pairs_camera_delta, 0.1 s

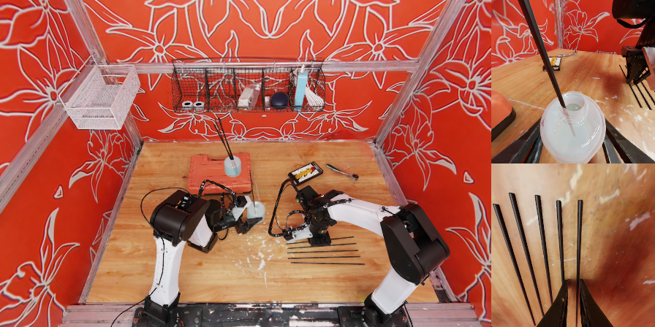R 239 277 896, 2 67 74, -10 -74 67, 16. L 35 181 945, 90 -20 40, 42 69 -59, 68. Camera 877, 0 -65 -76

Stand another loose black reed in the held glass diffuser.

R: position x=-3 y=-3 z=+5 rotation rx=+1.6 ry=-0.5 rz=+0.5 grip=-16 | L: position x=+0 y=+0 z=+0 rotation rx=+0.1 ry=+0.0 rz=+0.0 grip=-8
